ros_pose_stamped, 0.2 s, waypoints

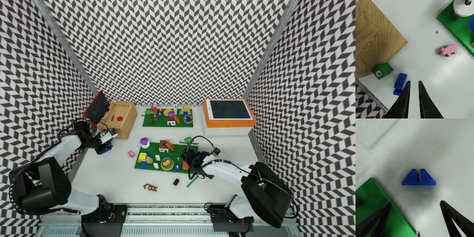R 231 -218 49, 40 -41 -82, -75 -66 -4, 92. L 330 362 90, 36 -25 -90, -75 -65 -12, 15. Camera -47 -54 795, 64 1 -77, 0 -100 -1
right_pose: {position: {x: 0.2306, y: -0.2184, z: 0.0490}, orientation: {x: 0.867, y: -0.398, z: 0.280, w: 0.105}}
right_gripper: {position: 0.0916}
left_pose: {position: {x: 0.3300, y: 0.3619, z: 0.0903}, orientation: {x: 0.882, y: -0.415, z: 0.221, w: 0.037}}
left_gripper: {position: 0.0150}

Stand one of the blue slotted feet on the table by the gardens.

right_pose: {position: {x: 0.2290, y: -0.2252, z: 0.0555}, orientation: {x: 0.864, y: -0.391, z: 0.292, w: 0.123}}
left_pose: {position: {x: 0.3260, y: 0.4001, z: 0.0932}, orientation: {x: 0.864, y: -0.467, z: 0.176, w: 0.070}}
left_gripper: {position: 0.0144}
